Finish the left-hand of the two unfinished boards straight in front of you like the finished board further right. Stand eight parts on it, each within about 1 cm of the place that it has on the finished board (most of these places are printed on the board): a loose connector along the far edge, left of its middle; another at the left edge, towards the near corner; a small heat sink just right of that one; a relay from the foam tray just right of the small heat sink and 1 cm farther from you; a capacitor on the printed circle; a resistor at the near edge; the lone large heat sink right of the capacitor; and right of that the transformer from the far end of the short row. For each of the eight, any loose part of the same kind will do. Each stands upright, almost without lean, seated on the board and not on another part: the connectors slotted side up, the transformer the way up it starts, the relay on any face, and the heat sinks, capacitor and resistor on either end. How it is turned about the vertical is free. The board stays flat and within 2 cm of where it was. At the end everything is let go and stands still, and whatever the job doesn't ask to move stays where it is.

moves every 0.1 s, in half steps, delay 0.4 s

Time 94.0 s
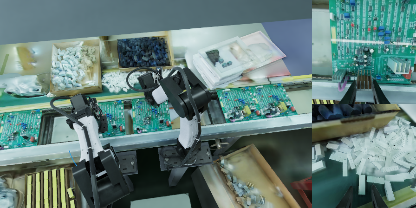C561 R506713396513566574598500482026 L441708334498596529598497517023

L500510500
L500514500
L502516498
L502514498
L500512498
L500508498
L500504498
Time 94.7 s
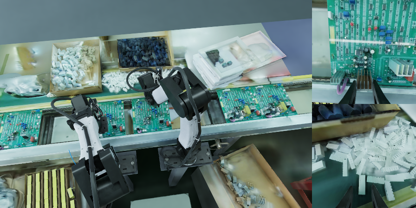C561 R506713396513566574598500482026 L441710334498596529598497517023

hold
hold
R500500500500502500479 L500500500498500500514
R500500500500502500479 L500500500498500500507
R502500500500502500493
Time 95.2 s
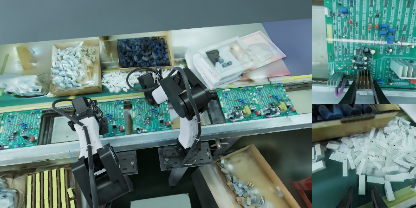C561 R506713396513566574598500482026 L441711334498596528598497517023

hold
hold
hold
hold
R495472511506502503500 L497482508504502502500
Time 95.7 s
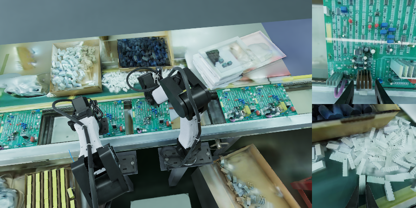C561 R506713396513566574598500482009 L441711333498596528598497517030

R487444523511502507500 L492464515507502505500
R487426523511502507500 L492454515507500505500
R487410523513502508500 L492450517507500505500
R470402510512492516500 L492444513507500505500
R452402496509484523500 L493436511507500505500
R436420468502468534500 L498422518506502503500
R422436446498454546500 L503414523504502500500
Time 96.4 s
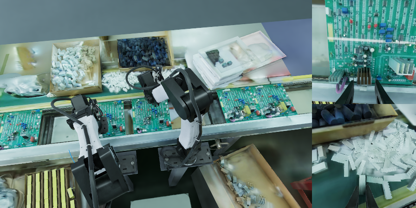C561 R506710396514566574598499482009 L441709333499596527598496518030

R410440432497444558500 L509406543504494486500
R401446423494438564500 L515408558501486472500
R391440422494434568500 L523410571501480462500
R389436418494432568500 L531410576501478456500
R390438412492430567500 L535414575503478456500
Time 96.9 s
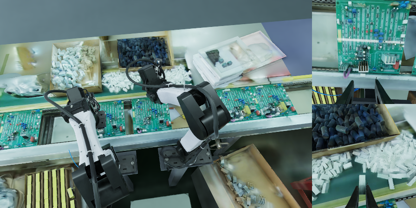C561 R499695392493565576598517495009 L442696335500596527598495518030

R395438406492430565500 L535418571505478458500
R396448398488430561500 L529424562505478460500
R397458392485430555500 L523430557505476462500
R408466396484434548500 L520444549504478464500
R418474399483436542500 L519454543504480468500
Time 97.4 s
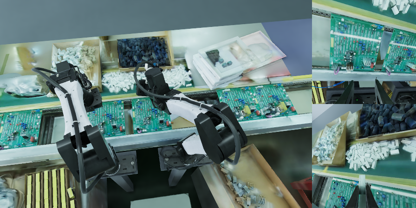C561 R480684378441551563579554530009 L445679347520595523591474531030

R440488416482446534500 L528482534502486470500
R454494430484454528500 L534504531500488472500
R473512458486476514500 L531514524499492476500
R486528480489492505500 L529522514497492479500
R500530500490502501500 L524520505496496483500
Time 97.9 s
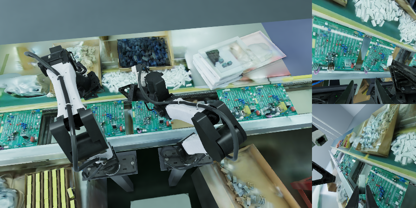C561 R461674363408523531537577553009 L449669357538589526578454543030

R509530511492506499500 L520514502498496488500
R507520509494504499500 L516508502499498492500
R505510505 L514506502499500494500
R505502505 L512504500
R505500505 L510504499
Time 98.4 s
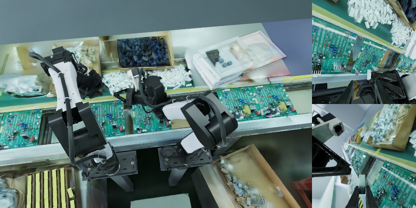C561 R459678360404519523528582550009 L452672360545585529570447548030

R504500502 L510504499
R504500502 L508504499
R504500502 L508504499
R504500502 L508504499
R504500502 L508504499
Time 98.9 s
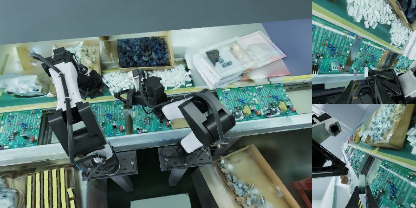C561 R459679360405519523529582549009 L452673361545584529569446549030

R504500502 L508504499
L508502499
L506502501
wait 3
L506500499504502502500
L508500499505502505500
L510504499505500505500
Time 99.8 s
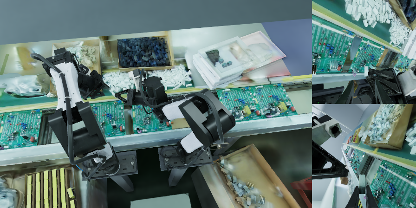C561 R459679361405519524529582549009 L453673361547584528568446549030

L508502499505498507500
L506504497503498506500
L504506497501498506500
L499504496501498508500
L499504496501498508500
L500504498501498506500
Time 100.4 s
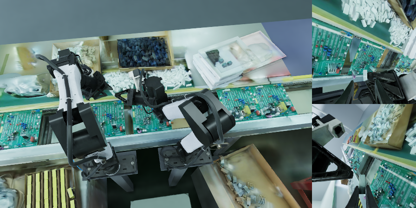C561 R460679361405519524529582549009 L455675361547584529570445546030

L502506500501496506500
L500504500501496506500
L500504498500498504500
L502504500500498500500
L504504502
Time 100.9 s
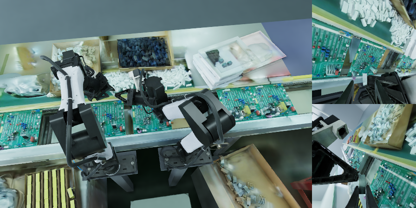C561 R460679361405519524529582549009 L457678362546584529570445546030

L504502500
hold
hold
hold
hold
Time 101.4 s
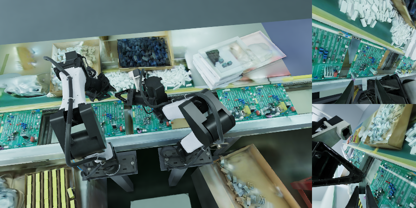C561 R460679361405519524529582549009 L458679362546584529570445546030

L498498500500500500470
L498498500500500500470
L498498500500500500490
L498498500500500500494
L498498500500500500494
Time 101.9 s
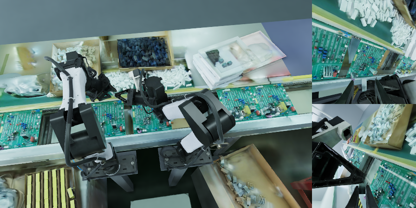C561 R460679361405519524529582549009 L458680362547584529569445547010

L498498500500500500494
R500500500500500500515
R500500500500500500515
R500500500500500500510
hold
hold
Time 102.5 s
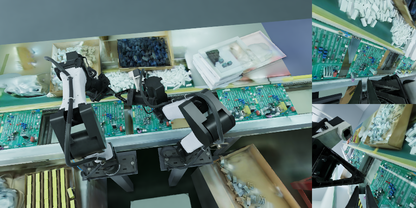C561 R460679361405519524529582549011 L458680362546584529569445547006

hold
R507494491502496500500
R514488482502494500500
R535484476504492500500 L484496498501502506494
R552478472506492501500 L468494496500504512494
R568468490508494497500 L450506484494510519494
R574454505513492494500 L435522474487516525494
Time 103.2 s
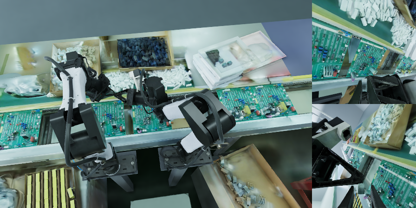C561 R460679361405519524529583548023 L458680362547584528569446547006

R591458528516490484500 L415544453476528531494
R601458543521488476500 L399556439471536539494
R616456553530484471500 L391568422465542540494
R624454560538480468500 L389576407461548541494
R632462571545478461500 L390574412461546541494
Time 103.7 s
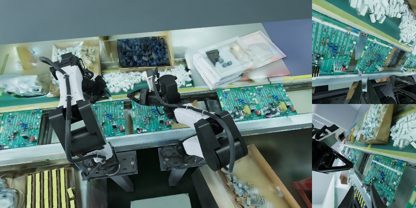C561 R478679361408530527539584538023 L452682356543589517575454547006

R637472578548478454500 L394572414461546539494
R643480578547478447500 L406560426463540538494
R648490577539480444500 L420552434466536534494
R652498573532480441513 L440552446473526525494
R654502572523482442513 L451558454482516516494
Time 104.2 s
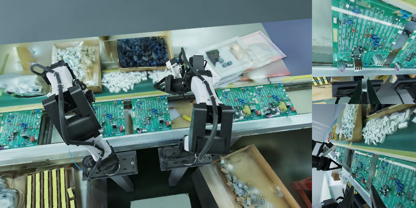C561 R504677371417550524555577530023 L435694344527596491591478536006

R657504568515486441506 L477558471489506507494
R657504564511488443500 L500554484492502501494
R656504560505490444500 L507540491494502499494
R654504558502492448500 L505530491
R646506555500494452500 L503520490
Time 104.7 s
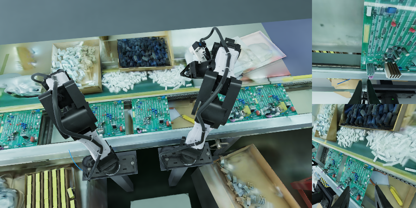C561 R535675386435570529574552543035 L424705336510597476597496522006

R639506550500496454500 L501514490
R624506544499496458500 L503510490
R614504536497496463500 L501510492
R600508535498498466500 L501510492
R592514538500500466500 L501510492
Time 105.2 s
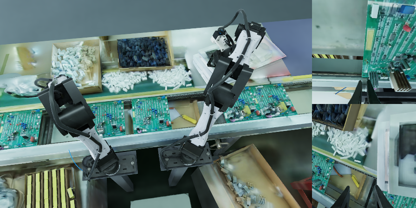C561 R566675399460586531586524545035 L423711335510596475598496522006

R558530539499498476500 L501510492
R529542542498498488500 L501510492
R502560529494496497500 L501508492
R490568519492498501500 L501504494
R483556510490498503500 L499500496
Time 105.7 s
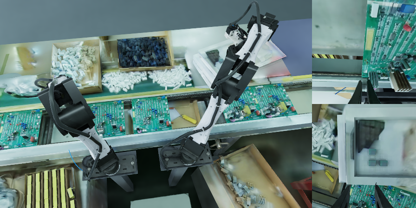C561 R587676408481593532590503544035 L424711335510596475598495522006

R481544506489498505500
R485528508494498503500
R487524506
R485522506
R485520506496498503500
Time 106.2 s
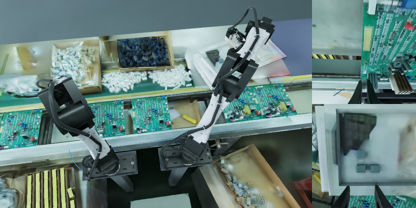C561 R590685411484594530590501543035 L424712335510596474598495521006

R485518506
R485518506
R485518506
R485518506
R485516506
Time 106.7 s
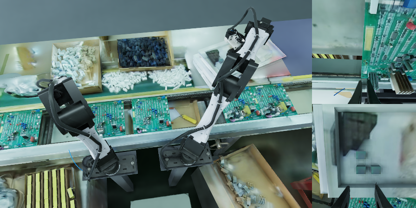C561 R590685411484594530590501543035 L424712334510596474598496521006

R485516506
R485516506
R485516506
R485516506
R487516504
R487514504
R487514504
R489514505
R489514505
R489514505
R489514505
R489514505
R489510505
R494506503
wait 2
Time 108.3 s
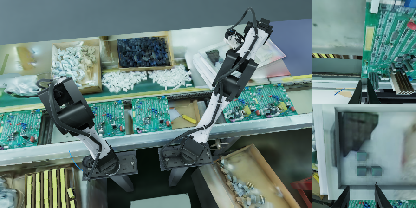C561 R590687412484594529590502543035 L424712334510596473598496521006

hold
R498504502 L500504500
R497510506 L500510500
R497510506 L500510500
R497514508498502500500 L500510500
R497516508 L500510500
R497518510 L500512500
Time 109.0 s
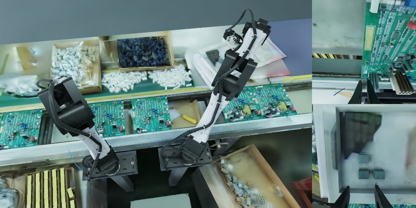C561 R589688412483594528590503544035 L424713334510596473598496521006

R497518508 L502514498
R498514504 L502512498
R500514504 L502514498
R500516504 L502516498
R498520504 L502520496
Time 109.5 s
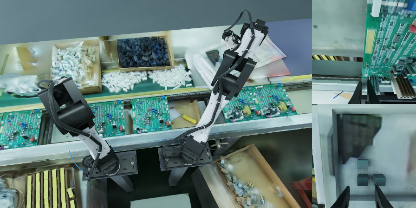C561 R588690414483594529590503543035 L424714335509596475598497521006

R496516501 L502516496
R496518500 L502516496
R494520499 L502518498
R494520497 L502516496
R495520495 L502512496
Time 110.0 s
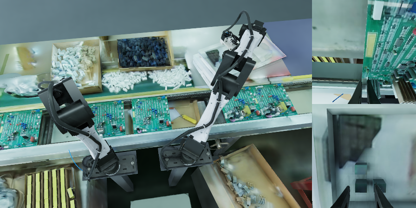C561 R588692416484594529590502543035 L424715335509596475598497521006

R493520493 L502508498
R493520493 L502508498
R495520493 L502508498
R493520493 L502508498
R493518493 L502508498
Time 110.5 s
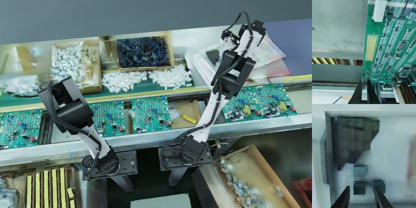C561 R588692417484594530590501543035 L424717335509596475598497521006

R493518493 L502508498
R493520493 L502506498
R495518493
R493518493
R493518493
R493518493
R491512489494502503500
R490504487491502505500
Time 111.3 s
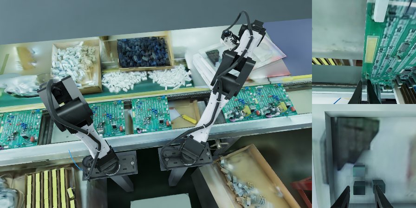C561 R588693417484594530590501543035 L424718334510596473598496521006

R490490487492500503500
R491474489494500503500
R490466513503500504500
R486456534515500506500
R479472538517500508500
R473488535517498510500
R488500529514500504500
R500508516506500501500
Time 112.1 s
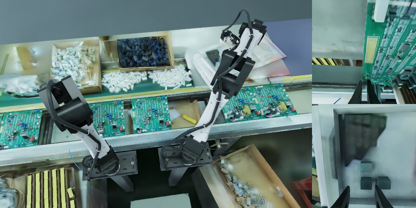C561 R586690416482594527591505542035 L424718334510596473598496522006

R501500508
R501498506
R501494506
R501492506
R501492506
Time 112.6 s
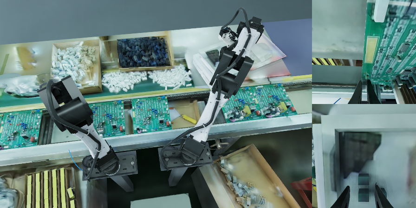C561 R585690420481593533590504543035 L424718334510596473598496522006

R501492506
R501492506
R501492506
R501492506
R501492506
R501492506
R501492506
R501492506
R501492506
R501492506
R501492506
R501492506
R501492506
R501494504
R500494504
R500494504
R500494504
R500494504
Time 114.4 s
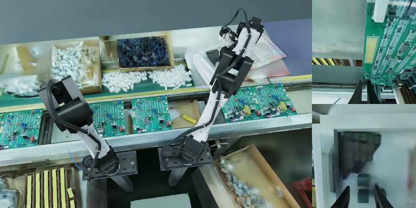C561 R585690421481592533590503543035 L424718334510596473598496521006

R500494504
R500494504
R499498506
R497504510
R497506510
R495512507
R493514507
R493516505
R492518501
R490522497
R491526495
R491524493
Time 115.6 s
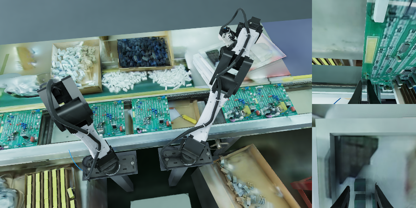C561 R585691423482592535590501543035 L424718334510596473598496521006

R491520493
R493516491
R493514493
R493516493
R493514493
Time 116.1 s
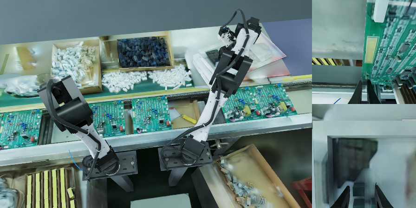C561 R585692424482592536590501543035 L424718334510596473598496521006

R493514493
R493514493
R493514493
R493512493
R493514493
R493514493
R493514493
R493514493
R493514493
R493514493
R493512493
R495506495
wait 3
R498498500500500500474 L500500500500498500514
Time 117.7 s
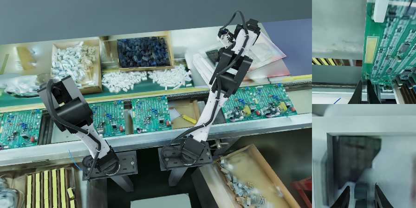C561 R584694423481592534590503543035 L424718334510596473598496521006

R498498500500500500474 L500500500500498500507
R498498500500500500488
R500498500500500500492
R500498498500500500492
R500498498500500500492
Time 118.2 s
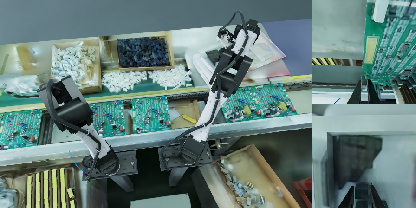C561 R584695423481592534590503543020 L424718334510596473598496522012

hold
R508460497508500497490 L493482507504500502500
R517422496515500494490 L488462515507500505500
R515408492515498494490 L488446517507500505500
R513394490517498494490 L485432520511500507500
R514372484519498492490 L473414509509500509500
R515358474519498494490 L465402494506498513500
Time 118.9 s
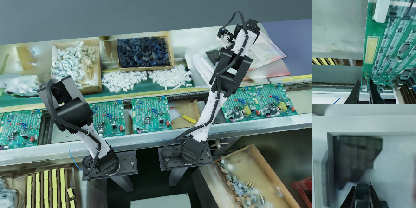C561 R584695423481592534590503543018 L424718334510596473597496522013

R473388460517484494490 L448414477510472515500
R430424451517470492490 L436434462514448520500
R387460434511460493490 L429450441512428520500
R361480432511452495490 L426454430509420521500
R353488431511450495490 L426456428511416522500
